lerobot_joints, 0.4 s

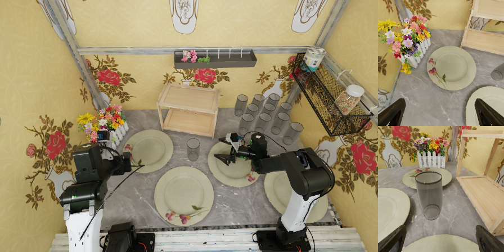R joints 13 106 41 48 -56 -15, 373 -83 118, 35 92 -17, 94 -35 1, 90. L joints 9 44 65 -58 5 3, 229 325 301, 80 5 -59, 6 -100 0, 89. Camera -125 61 887, 64 0 -77, -2 -100 -1
{"right_j1.pos": 12.9, "right_j2.pos": 106.3, "right_j3.pos": 40.9, "right_j4.pos": 48.3, "right_j5.pos": -55.9, "right_j6.pos": -15.3, "right_grip.pos": 99, "left_j1.pos": 8.7, "left_j2.pos": 43.9, "left_j3.pos": 65.3, "left_j4.pos": -58.1, "left_j5.pos": 4.9, "left_j6.pos": 3.0, "left_grip.pos": 99}

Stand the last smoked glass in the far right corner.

{"right_j1.pos": 17.3, "right_j2.pos": 109.8, "right_j3.pos": 44.8, "right_j4.pos": 45.7, "right_j5.pos": -56.3, "right_j6.pos": -15.7, "right_grip.pos": 100, "left_j1.pos": 21.4, "left_j2.pos": 44.5, "left_j3.pos": 70.3, "left_j4.pos": -66.0, "left_j5.pos": 19.3, "left_j6.pos": 14.4, "left_grip.pos": 100}
